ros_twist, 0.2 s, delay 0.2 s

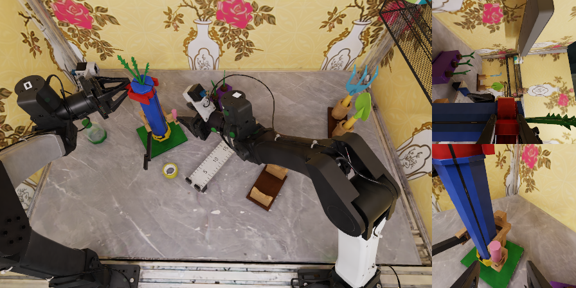R 423 98 168, 46 86 -24, 88 -47 0, 49. L 430 236 272, 54 -84 0, -8 -6 99, 22. Camera 10 -9 726, 49 3 -87, 2 -100 -2

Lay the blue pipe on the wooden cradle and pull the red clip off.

right_twist: {linear: {x: -0.062, y: 0.068, z: 0.069}, angular: {x: 0.14, y: -0.08, z: -0.60}}
right_gripper: {position: 0.050}
left_twist: {linear: {x: 0.000, y: 0.000, z: 0.000}, angular: {x: 0.00, y: 0.00, z: 0.00}}
left_gripper: {position: 0.018}
